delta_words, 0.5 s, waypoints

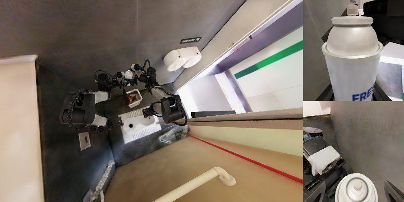R -80 580 352, -95 11 27, 28 9 95, 93. L -90 640 347, 81 19 56, 57 4 -82, 52. Camera 1435, 15 95 25, 99 -16 0

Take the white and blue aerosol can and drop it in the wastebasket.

R right 9 down 9 near 6 tipnear 2 tipright 1 open 1 L up 4 tipaway 1 close 41
